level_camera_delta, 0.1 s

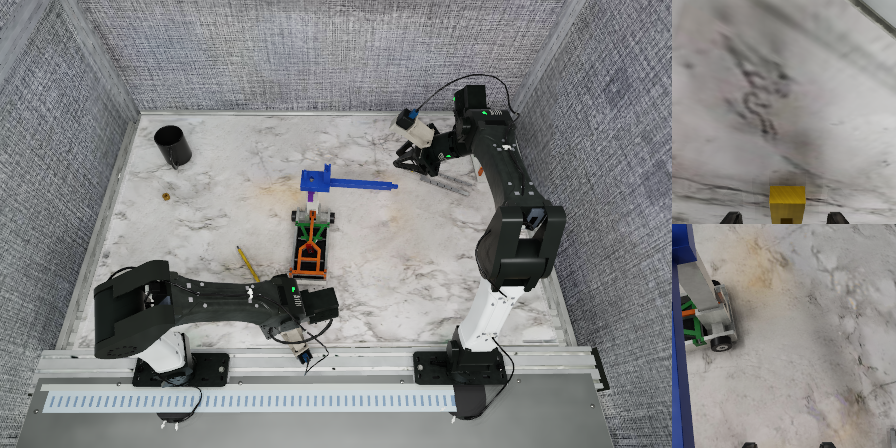R 159 715 568, -72 65 24, 30 -1 95, 28. L -117 898 265, -20 93 31, -83 1 -55, 38. Camera 923, 2 87 48, 100 -2 0

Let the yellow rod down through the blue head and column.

R500500500500500500501 L498507503500500500501
